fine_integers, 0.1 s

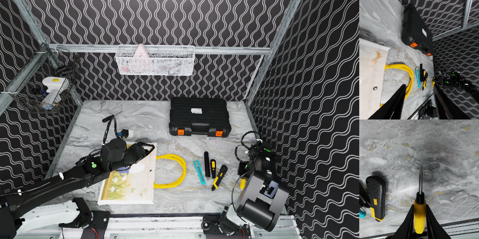R 203 -408 48, 6 1 -100, -30 -95 -3, 20. L 255 50 195, 64 -63 -45, 0 -58 81, 49. Camera -133 -84 893, 63 0 -78, 4 -100 3
20303,-40786,4767,-30861,4750,-886,2022,25495,4997,19505,20887,3904,7483,4858

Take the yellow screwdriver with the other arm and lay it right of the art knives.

20578,-41914,2227,-31236,4918,-1040,812,25494,4995,19505,20880,3886,7494,4982
